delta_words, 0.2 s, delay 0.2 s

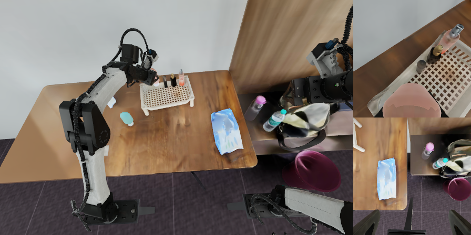R 341 379 285, -3 88 48, 100 1 4, 94. L -158 546 570, 36 73 58, 83 3 -56, 38. Camera 700, -7 86 51, 100 8 0

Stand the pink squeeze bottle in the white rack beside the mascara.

R right 0 L right 2 down 48 away 15 tipnear 4 ccw 1 close 10
